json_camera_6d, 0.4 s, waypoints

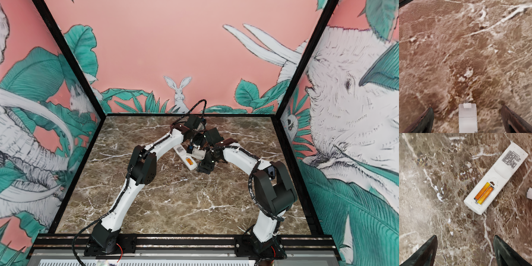R 5 152 892, -48 43 77, 26 -77 59, 70. L -3 32 1071, 32 16 93, 82 44 -36, 82. Camera 880, 0 -63 -77
{"right": {"position": [0.005, 0.152, 0.892], "rotation": [-0.841, -0.476, -0.257, 0.256, -0.768, 0.587], "gripper": 0.070}, "left": {"position": [-0.003, 0.032, 1.071], "rotation": [0.467, -0.884, -0.013, 0.824, 0.441, -0.356], "gripper": 0.082}}

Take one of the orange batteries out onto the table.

{"right": {"position": [0.001, 0.156, 0.896], "rotation": [-0.860, -0.316, -0.400, 0.024, -0.809, 0.587], "gripper": 0.071}, "left": {"position": [-0.013, -0.010, 1.016], "rotation": [0.443, -0.889, -0.113, 0.808, 0.451, -0.381], "gripper": 0.084}}
